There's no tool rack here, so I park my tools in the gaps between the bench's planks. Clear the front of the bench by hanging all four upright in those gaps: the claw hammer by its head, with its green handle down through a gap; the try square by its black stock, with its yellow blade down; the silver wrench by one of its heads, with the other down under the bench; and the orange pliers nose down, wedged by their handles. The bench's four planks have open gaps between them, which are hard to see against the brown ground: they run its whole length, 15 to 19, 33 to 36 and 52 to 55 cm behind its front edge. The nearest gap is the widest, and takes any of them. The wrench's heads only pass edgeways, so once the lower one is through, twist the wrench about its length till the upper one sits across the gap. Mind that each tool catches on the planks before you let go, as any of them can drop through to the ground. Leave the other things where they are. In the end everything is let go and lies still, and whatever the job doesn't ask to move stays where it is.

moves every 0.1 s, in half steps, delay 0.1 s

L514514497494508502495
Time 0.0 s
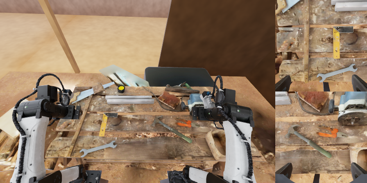C550 R592640333499588548600501499094 L414642331502590544600498500094

L528528494490518507495
L545548487483530511492
L555560482481538515494
L557560478481542517492
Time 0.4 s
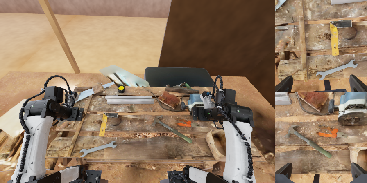C550 R592640333499588548600501499094 L419648330504592538600499491086

L554560476483542519494
L533534484493530515500
L529534484493530515500
L535538481493532517500
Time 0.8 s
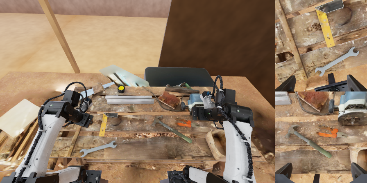C550 R592640333499588548600501499094 L428658327505596526595503470079

L531532482493528513500
L535538479491532513500
L535542481491532515500
L529538484491528513500
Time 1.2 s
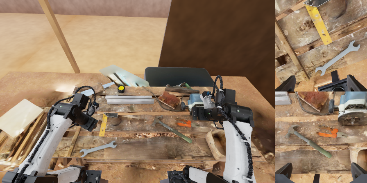C550 R592640333499588548600501499094 L434664324503598520589507456079

L537544481489532513500
L537552483487532513500
L531550486487528513500
L537554483485530513500
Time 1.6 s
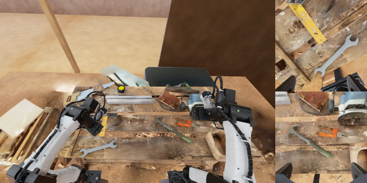C550 R592640333499588548600501499094 L441671321500599514580508441079

L539556483485534515500
L533546484487528513500
L535552481485532515500
L539554481485534515500
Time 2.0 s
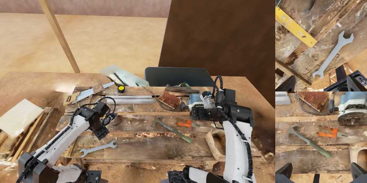C550 R592640333499588548600501499094 L448679319497600507570507429079

L531546480487530513500
L534552477485532515500
L536552475485534515500
L530544478487530515500
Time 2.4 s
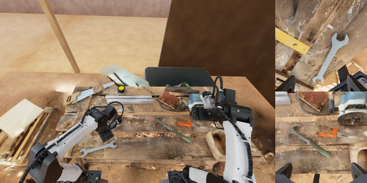C550 R592640333499588548600501499094 L455687317492600502557506418079

L530550476485532515500
L526546478485530515500
L524542478485528515500
L520542476487526515500
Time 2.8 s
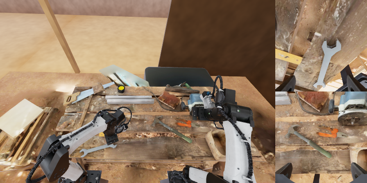C550 R592640333499588548600501499094 L462694315487599498543504410079

L514534479489522513500
L511530481489520511500
L505526482489518511500
L497524484491512511500
